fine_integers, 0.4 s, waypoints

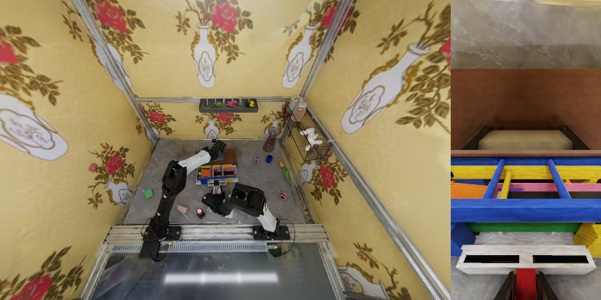R 273 7 18, 91 6 -41, 6 -100 -1, 26. L 489 22 99, 62 4 -78, 8 -100 1, 70. Camera -134 -53 893, 65 0 -76, 0 -100 -1
27316,712,1773,-26036,-722,-16884,2565,48858,2194,9936,-29456,-1157,-10337,7006

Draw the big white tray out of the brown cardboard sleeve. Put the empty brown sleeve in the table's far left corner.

22548,20,1656,-26514,-88,-16796,0,51843,6219,14170,-29387,-917,-10713,2925
